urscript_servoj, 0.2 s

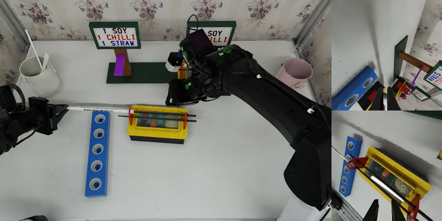R joints 29 112 96 -54 -22 12, 357 -26 148, 10 50 -86, 39 -82 -43, 17. L joints 16 84 42 -6 35 -74, 363 308 104, 68 -40 -62, 66 -5 75, 4. Camera 8 -9 717, 49 0 -87, 0 -100 0
servoj([0.5046, 1.9492, 1.6797, -0.9470, -0.3910, 0.2169]) # right
rq_move(204) # right
servoj([0.2790, 1.4702, 0.7245, -0.1127, 0.6131, -1.2891]) # left
rq_move(242) # left

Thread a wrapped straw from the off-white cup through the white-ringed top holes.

rq_move(202) # right
servoj([0.2759, 1.4734, 0.7277, -0.1092, 0.6126, -1.2947]) # left
rq_move(255) # left
